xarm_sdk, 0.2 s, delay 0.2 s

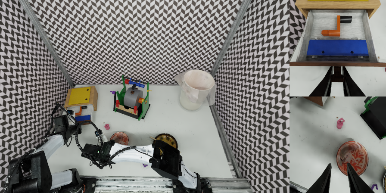R 181 141 99, 58 15 -80, 48 -85 19, 37. L 318 383 64, 64 11 -76, 17 -99 0, 24. Camera -103 -68 887, 63 2 -78, 1 -100 -1
right.set_servo_cartesian([181.3, 140.8, 99.1, 166.4, -34.4, 37.3])
right.set_gripper_position(327)
left.set_servo_cartesian([317.7, 383.3, 63.6, -179.9, -40.8, 9.8])
left.set_gripper_position(213)

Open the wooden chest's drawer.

right.set_servo_cartesian([181.2, 140.7, 99.0, 166.4, -34.4, 37.3])
right.set_gripper_position(329)
left.set_servo_cartesian([311.0, 383.8, 64.6, -179.9, -40.3, 9.8])
left.set_gripper_position(0)
